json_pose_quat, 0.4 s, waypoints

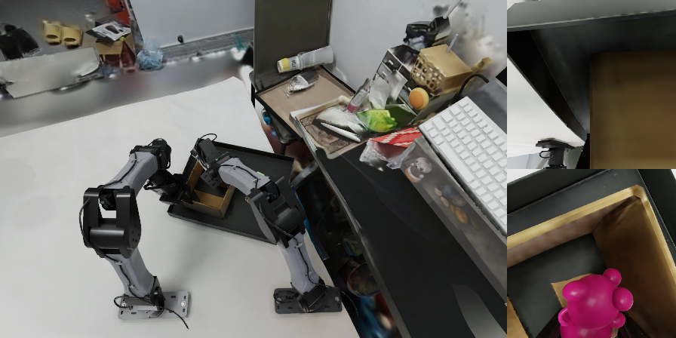R 426 56 48, 43 14 -89, 68 -70 22, 44. L 309 138 75, -15 -46 -87, 93 -37 3, 3. Camera -85 -50 945, 51 -3 -86, -3 -100 2
{"right": {"position": [0.426, 0.056, 0.048], "rotation": [0.022, 0.891, 0.390, 0.233], "gripper": 0.044}, "left": {"position": [0.309, 0.138, 0.075], "rotation": [0.154, 0.803, 0.541, -0.199], "gripper": 0.003}}

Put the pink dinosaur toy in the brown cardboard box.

{"right": {"position": [0.425, 0.070, 0.031], "rotation": [0.007, 0.893, 0.388, 0.226], "gripper": 0.000}, "left": {"rotation": [0.153, 0.802, 0.541, -0.199], "gripper": 0.000}}
